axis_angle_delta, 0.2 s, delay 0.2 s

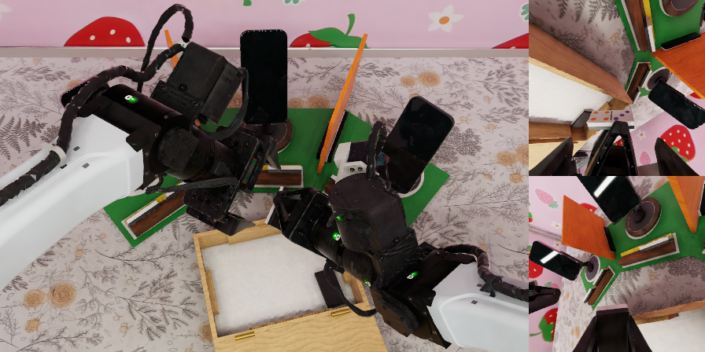R 354 -25 131, 69 52 -50, -1 -68 -73, 27. L 351 16 165, 17 -50 -85, 80 -43 41, 76. Camera 6 7 759, 53 0 -85, 0 -100 0

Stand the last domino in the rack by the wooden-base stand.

right position: 0.4 0.3 1.8; rotation: 0.61 -0.77 -0.18 3.5; gripper: 1.6
left position: 0.5 -1.2 -1.8; rotation: -0.73 0.68 -0.10 1.3; gripper: 7.6
